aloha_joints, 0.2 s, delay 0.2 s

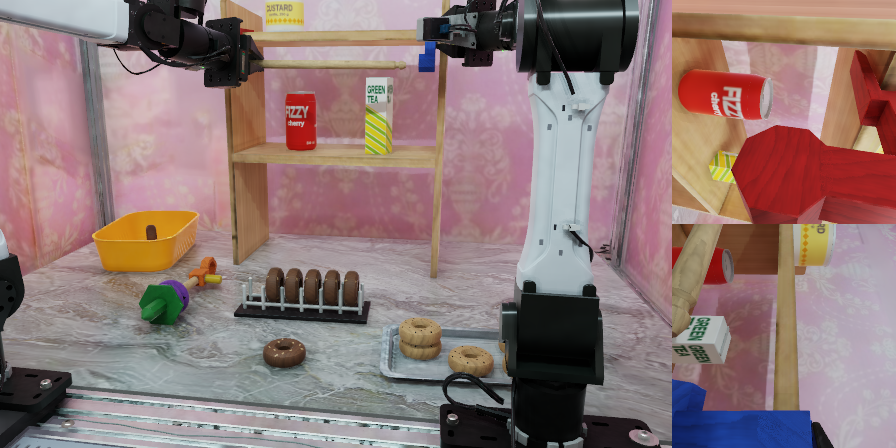R joints -3 96 89 8 -55 -90, 478 -192 423, 62 79 0, -1 1 100, 29. L joints -26 85 78 -2 -5 -94, 444 101 378, 92 -36 -17, 17 -2 98, 13. Camera -508 -185 358, 96 15 -25, 16 -99 0
[-0.452, 1.488, 1.359, -0.031, -0.080, -1.635, 0.14, -0.047, 1.683, 1.562, 0.138, -0.956, -1.570, 0.31]

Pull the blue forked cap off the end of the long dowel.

[-0.456, 1.495, 1.359, -0.015, -0.078, -1.639, 0.01, -0.048, 1.667, 1.547, 0.133, -0.962, -1.560, 0.19]
